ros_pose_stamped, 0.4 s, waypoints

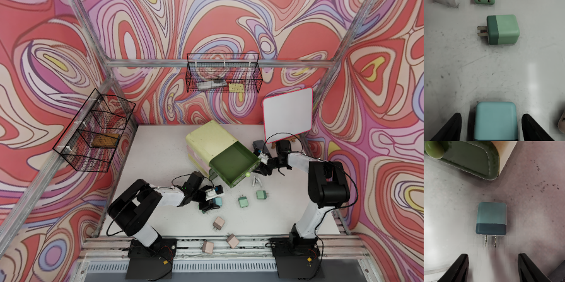R 378 -193 50, 27 63 -73, 91 -41 -2, 49. L 198 25 24, 4 -76 -65, -100 -7 2, 62. Camera -129 53 883, 64 0 -77, -1 -100 0
right_pose: {position: {x: 0.3781, y: -0.1933, z: 0.0496}, orientation: {x: -0.783, y: -0.501, z: -0.305, w: 0.208}}
right_gripper: {position: 0.0495}
left_pose: {position: {x: 0.1978, y: 0.0252, z: 0.0243}, orientation: {x: 0.667, y: -0.618, z: 0.298, w: 0.290}}
left_gripper: {position: 0.0621}

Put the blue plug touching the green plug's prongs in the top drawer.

right_pose: {position: {x: 0.3785, y: -0.1942, z: 0.0505}, orientation: {x: -0.784, y: -0.500, z: -0.303, w: 0.209}}
right_gripper: {position: 0.0498}
left_pose: {position: {x: 0.1957, y: 0.0265, z: 0.0202}, orientation: {x: 0.669, y: -0.620, z: 0.296, w: 0.283}}
left_gripper: {position: 0.0631}
